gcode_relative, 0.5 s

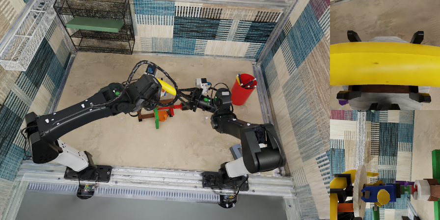R 311 -80 220, 36 93 -2, 2 -3 -100, 35. L 269 42 273, 69 -21 -69, -31 -95 -1, 12. Camera -184 -28 946, 49 1 -87, 6 -100 2

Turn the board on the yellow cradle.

T1 G91 G1 X0.0 Y0.0 Z0.0 A0.0 B0.0 C0.0 S35.4
T2 G91 G1 X-1.1 Y-7.1 Z0.0 A0.0 B0.0 C9.9 S0.0
